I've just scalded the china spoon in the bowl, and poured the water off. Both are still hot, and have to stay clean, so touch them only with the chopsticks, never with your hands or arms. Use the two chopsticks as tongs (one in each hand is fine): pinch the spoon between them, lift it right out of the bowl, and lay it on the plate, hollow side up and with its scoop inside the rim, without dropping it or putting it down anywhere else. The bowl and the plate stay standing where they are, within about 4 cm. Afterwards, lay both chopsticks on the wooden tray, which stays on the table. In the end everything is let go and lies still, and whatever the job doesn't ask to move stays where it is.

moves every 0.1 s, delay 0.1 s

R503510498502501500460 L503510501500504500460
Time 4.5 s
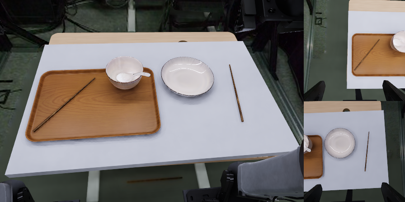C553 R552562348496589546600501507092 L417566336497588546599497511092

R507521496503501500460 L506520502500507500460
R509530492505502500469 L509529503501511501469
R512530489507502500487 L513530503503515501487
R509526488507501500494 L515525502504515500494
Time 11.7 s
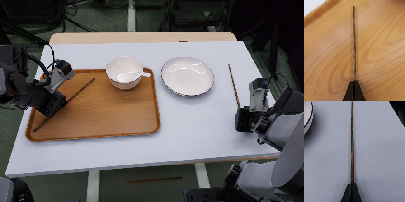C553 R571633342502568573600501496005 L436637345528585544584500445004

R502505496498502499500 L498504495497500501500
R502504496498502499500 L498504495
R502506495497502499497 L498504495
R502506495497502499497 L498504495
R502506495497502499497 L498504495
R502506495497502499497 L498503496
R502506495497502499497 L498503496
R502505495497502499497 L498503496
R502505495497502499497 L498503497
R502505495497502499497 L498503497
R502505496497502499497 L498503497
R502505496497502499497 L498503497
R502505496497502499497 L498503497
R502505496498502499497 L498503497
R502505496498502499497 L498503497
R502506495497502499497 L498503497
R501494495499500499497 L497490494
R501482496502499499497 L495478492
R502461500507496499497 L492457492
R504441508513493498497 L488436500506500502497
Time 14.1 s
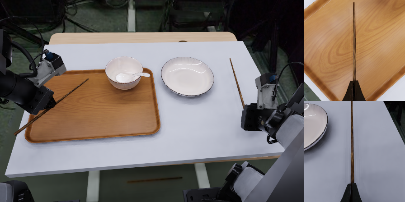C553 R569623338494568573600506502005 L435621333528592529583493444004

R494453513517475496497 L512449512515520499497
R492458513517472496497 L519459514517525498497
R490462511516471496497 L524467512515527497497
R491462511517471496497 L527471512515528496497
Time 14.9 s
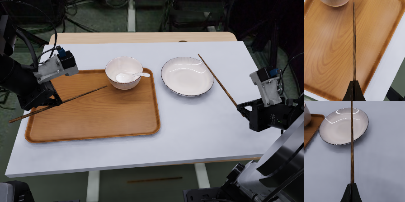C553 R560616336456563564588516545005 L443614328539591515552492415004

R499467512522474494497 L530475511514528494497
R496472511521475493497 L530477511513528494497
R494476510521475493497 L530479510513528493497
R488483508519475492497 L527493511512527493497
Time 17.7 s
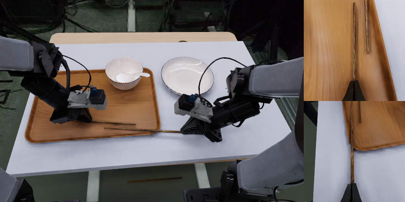C553 R521629322430571499505506600004 L457636328550586496494499400004

R497489510506501503497 L499498500
R497489511506501503497
R497489511507501503497
R497489510505501503497
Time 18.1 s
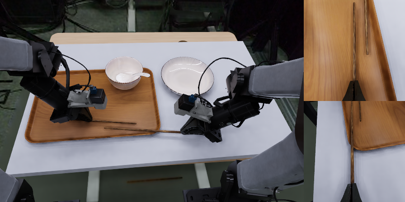C553 R521629322430572500505505600004 L457635328551586497494500400004

R497491508504501503497
R497493506503500503497
R498494506502500502497
R499495505
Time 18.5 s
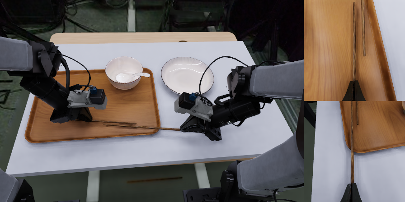C553 R521628323429570502506503600004 L457635328551586497494500400004

R500497505
R500499503
hold
hold
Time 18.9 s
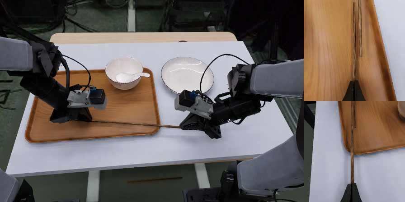C553 R521627324428570503506501600004 L457635328550587497494500400004

hold
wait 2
R491503500 L500500500499500500537
R483506502500501500497 L500499500499500500537
R475507500498502500497 L500499500500500500523
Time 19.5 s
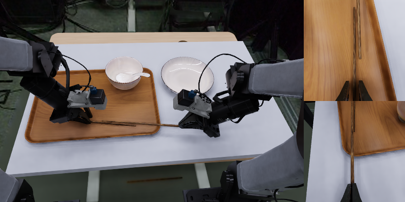C553 R518627327429570505503496600004 L457635328550587497494500400039

R471509493494504500497
R466509489491505500497
R463509489490506500497
R478509489490507499497
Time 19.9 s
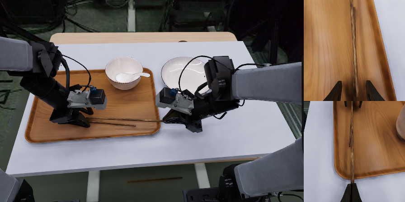C553 R505626329426568506500491600004 L457635328550587497494500400040

R480511489489508497497 L501500501500500496500
R475511492492507496497 L501501501499500492500
R482511492493506496497 L501501501499500493500
R485514492491507496497 L501502500499500489500
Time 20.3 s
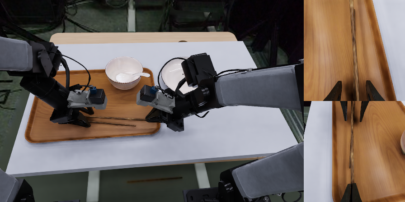C553 R494625328426567505502494600004 L457634328552585497493501400040

R485515496492507495497 L500505500498500486500
R483515494493505495497 L500506499497500485500
R492514497494505495497 L502505498498501488500
R494510501496505496497 L503503499499501489500
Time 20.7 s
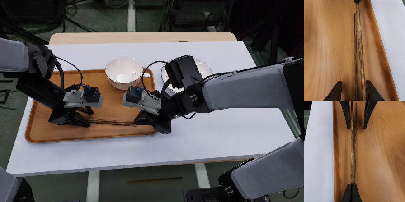C553 R488627326426568503503499600004 L457635328560580496493501400040

R493508504498505497497 L502502499498500490500
R491506504499504497497 L500504498497500491500
R492505505499504497497 L500503499498500492500
R493505505499504497497 L500503500499500492500
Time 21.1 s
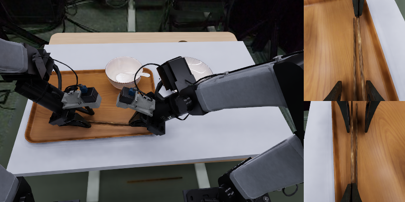C553 R485628326427568503504500600004 L458635328565576496492501400040

R495506505499504497497 L500502500498499493500
R498506505500503497497 L499506500498499494500
R501505505500503497497 L499508500498499496500
R502504505500503497497 L499509500498499496500
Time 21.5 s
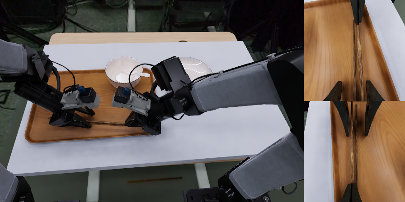C553 R482628326427568503505501600004 L458636327568573495492501400040

R502504505500503498497 L499507500498499497500
R502505504500502498497 L499506500498499497500
R502505504500502498497 L498506500499499497500
R502504504 L498506500499499497500
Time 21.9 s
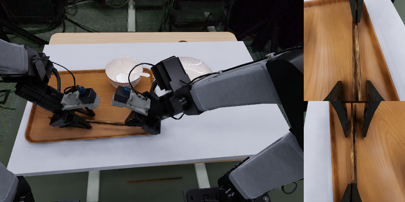C553 R482629327428569503506502600004 L458636327568573495492500400040

R502502503 L498506500498499497500
R501501503 L498506499
L498506499
L497505499
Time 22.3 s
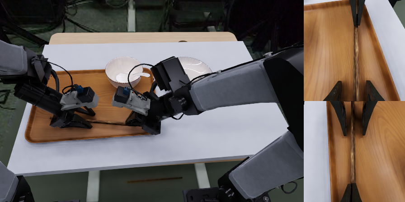C553 R483629327428570504507501600004 L459636328572570495494500400040

L497505499500501503500
L497506499500501503500
L497505499500501503500
L497505499500501503500
L497505499
L497505499
L497505499
R500497500 L497505499
R500494501 L497505499
R500494501 L497505499
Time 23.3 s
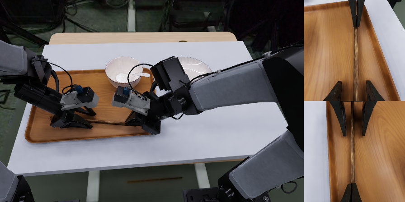C553 R482629328428570504507501600004 L459636328572569495494500400040

R500496500 L497505499
R501497500 L497505499
R501497499 L497505499
R501497499 L497505499
R501497499 L497505499
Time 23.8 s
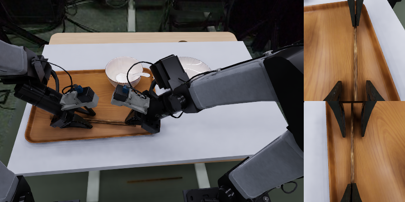C553 R482629328429570504507501600004 L459636328572569495494500400040

R501497500 L497505499
R500497500 L497505499
R500496500 L497505499
R500497500 L497505499
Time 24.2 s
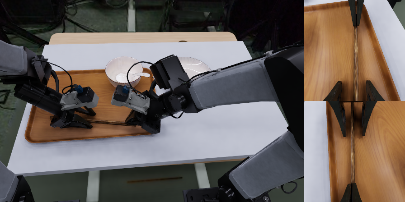C553 R482628328429570504507501600004 L459636328572569495494500400040

L497505499
L497505499
L497505499
L497505499500500503461
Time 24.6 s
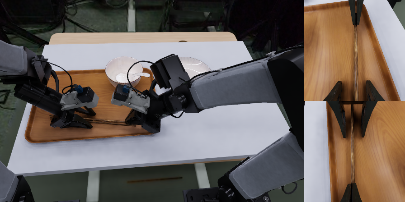C553 R482628328428570504507501600004 L459636328572569495494500400040

L497505499499500503461
L497505498499500503484
R500501497 L497505497499500503500
R500500497 L497505497499500503500
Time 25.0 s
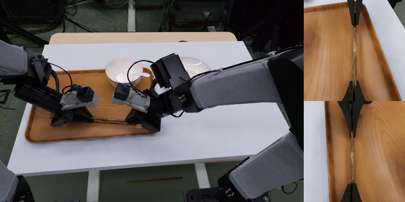C553 R483628328429570505508500600005 L459636328573569496493501400004

R500500497 L497505497499500503500
R500500497 L497504497499500503497
R500500497 L497504497499500503497
R500500497 L497504497499500503497
R500500497 L497504497499500503497
R500500498 L497505497499500503497
R499500498 L497504497499500503497
R499500498 L497504497499500503497
R499500498 L497504497499500503497
R500500498 L497504497499500503497
R500500498 L497505497499500503497
L497504497499500503497
L497504497499500503497
L497504497499500503497
R499500498500499500540 L497505497499500503497
R499500499500499500540 L497505497499500503497
R500501502501501499540 L497504497498500503497
R502503505502503497518 L497504497498500503497
R502504506502503497509 L497504497499500503497
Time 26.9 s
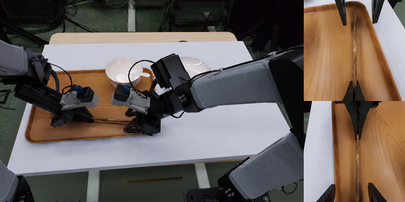C553 R482627326427568501504502600059 L459636328573569496493501400004

R503504506502504497500 L497504498499500503497
R503504506502503497500 L497504497498500503497
R502503504501503498500 L497505497499500503497
R512493501 L497505498499500503497
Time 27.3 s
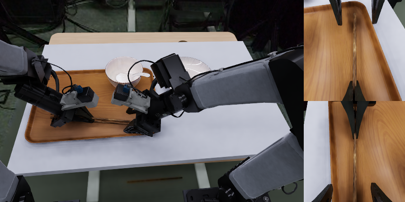C553 R483627328428569504506500600060 L459636328573569496493501400004

R521482499 L497504497498500503497
R529475500501502500500 L497504497498500503497
R531471503503501503500 L497505498499500503497
R526472504504500504500 L497504498499500503497
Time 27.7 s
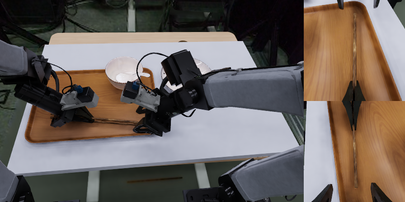C553 R493623326432573506512504599060 L459636328573569496493501400004

R527476507505501505500 L497499498499498504497
R530480509506504506500 L497493498500495504497
R535482510506506506500 L497488498502493505497
R524487505505503506500 L497487498501493505497
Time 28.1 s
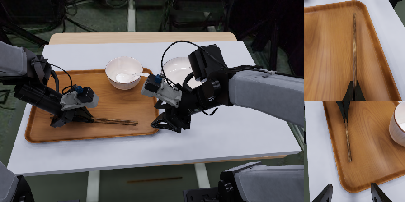C553 R505618329431571515522501598060 L459636328572570498495502400004

R525491502504503505500 L498479500502490504497
R530494500502505505500 L500471502503488503497
R537494501503507505500 L501463502505485502497
R525495501503503505500 L503467503504487499497
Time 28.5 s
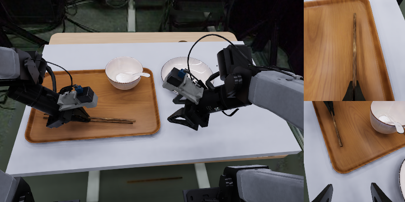C553 R517616331432570523533500594060 L456632328564576507504506400004

R524495501504503505500 L508466502504487497497
R529494502504505505500 L511466501503486496497
R536493505505507505500 L513461500505485496497
R525492506506504505500 L513466500504488495497
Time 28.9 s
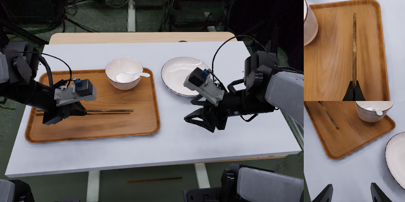C553 R528616331434568531543501590060 L456624330559578520516513402004

R526489509507503504500 L517470499503488494497
R531487510507505504500 L521473499502487495497
R539487512507508504500 L523471498503486495497
R529489511508504503500 L519474498502488494497
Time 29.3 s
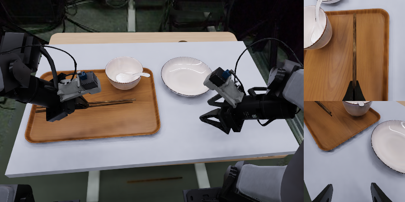C553 R539615331436566538553502585060 L460618331554578532526520406004

R529488511508504503500 L521479498501487494497
R534488511507506504500 L526482498502486495497
R541488513507509504500 L530481498503485495497
R531489511507506503500 L522483497501486495497
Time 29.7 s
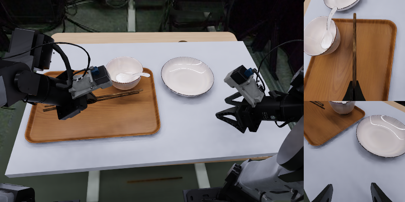C553 R551614333439564546561501579060 L466614333549576542536527411004

R531489510507506502500 L521486498500485495497
R535489510507508503500 L524487499502484496497
R543489512507511503500 L529485500504484496497
R532490510506508503500 L520486499502486496497
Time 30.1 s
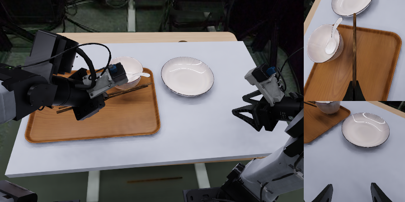C553 R560612334443562553568500574060 L473613334543575550545530416004

R532490510506508504500 L518486500502485496497
R536490510505509504500 L522485502504484496497
R544490511506511504500 L529482504505484496497
R532491509505508504500 L522482505504486495497
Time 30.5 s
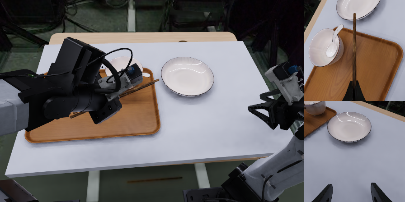C553 R574611337449560561576499565060 L481614333533575557554535423004

R532491509505509504500 L522476509506484494497
R537490509505510504500 L527471510508484494497
R545489510505513505500 L534470510509484494497
R534491509505510505500 L525473509507486493497
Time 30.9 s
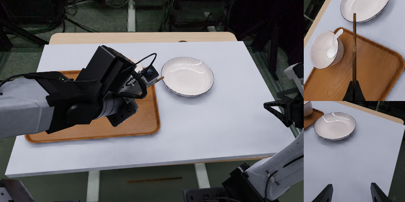C553 R585609338455558567582498557060 L487613335523573564561541432004

R532492509504510505500 L529472509508483493497
R535492509504511505500 L537471509509480494497
R530493508504509505500 L532473507508484494497
R518495505503506505500 L530475508509482493497
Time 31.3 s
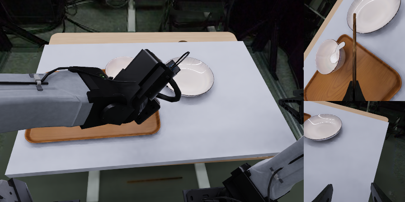C553 R593608339460557572587498550060 L495611337513569571568546443004

R508496504503503505500 L532475508510479494497
R507495504503502504500 L533488508509481494497
R507496504504502503500 L523501509509483492497
R507496504504502503500 L507511507506488492497
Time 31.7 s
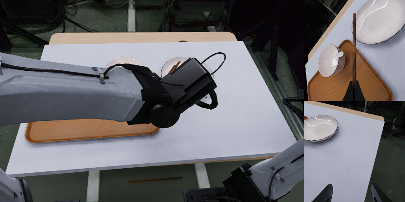C553 R595608340461556573588499548060 L504611340498564577574553458004

R504497503503502503500 L503512506505493491497
R502497503 L500509502503497492497
R501498502 L492513500500499496497
L491512500498499497497
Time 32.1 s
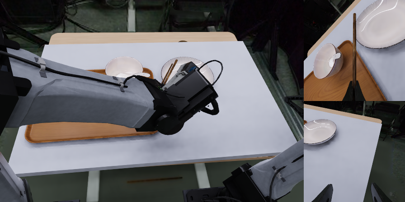C553 R596607340460553575589501546060 L504617343495559581579552467004

L490510502
L493506502498500498497
L495504501498501498497
L495502501498502498497
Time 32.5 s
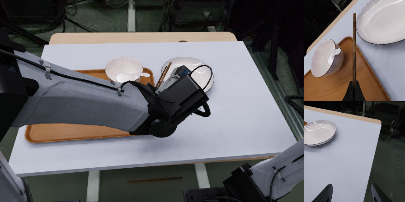C553 R596607340460553575589501546060 L501620344494559581579552469004

L494502501498502497497
L494501501497502497497
L495499501497502496497
L498495501498502495497
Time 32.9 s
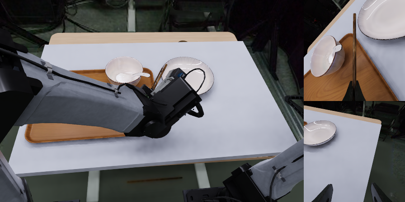C553 R596607340460553575589501546060 L498622345492559580578554469004

L501493499498502495497
L504491499499502495497
L505490499499502494497
L505490499499502494497
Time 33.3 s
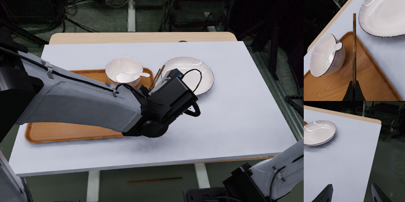C553 R596607341460553575589501546060 L497623345492559580578554468004

L505490499499502494497
L504490499499501494497
L503493499500501496497
L501497499
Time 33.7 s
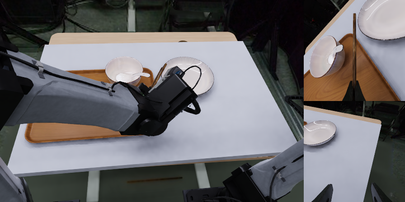C553 R596607341460553575589501546060 L498621345496560580580550467004

hold
hold
hold
hold
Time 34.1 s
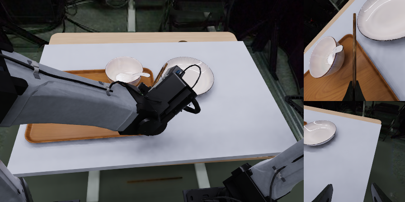C553 R596607341460553575589501546060 L498621345496560580580550466004

L496499500
L493498499
L491498500
L492499502
L493500503
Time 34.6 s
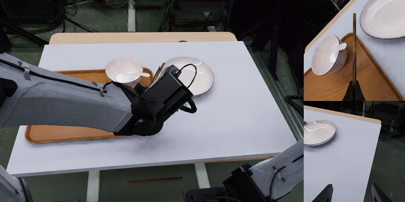C553 R596607341460553575589501546060 L496620345496560580581549467004

L493501503
L493501503
L493500503
L493500503
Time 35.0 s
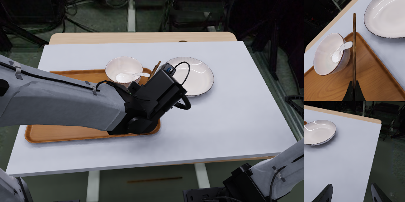C553 R596607340460553575589501546060 L493620346496560580581549468004

L493500503
L492500503
L493500503
L494500502
